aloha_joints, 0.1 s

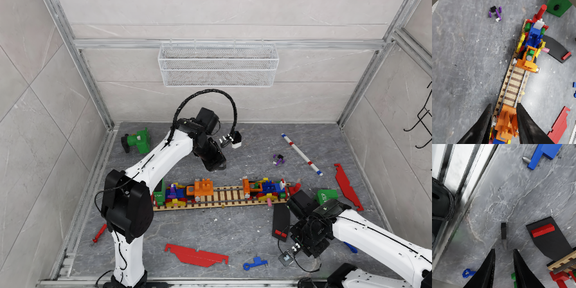R joints 33 66 36 -60 1 -94, 133 -222 66, 1 -1 -100, 80 60 0, 27. L joints -28 111 102 -59 18 34, 377 42 185, 16 -45 -88, -92 -39 3, 36. Camera -120 65 888, 64 -1 -77, 0 -100 1
[-0.496, 1.937, 1.778, -1.028, 0.312, 0.602, 0.38, 0.580, 1.148, 0.627, -1.050, 0.012, -1.644, 0.29]

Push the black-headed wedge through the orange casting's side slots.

[-0.496, 1.937, 1.778, -1.028, 0.312, 0.602, 0.37, 0.582, 1.157, 0.605, -1.004, 0.016, -1.650, 0.30]
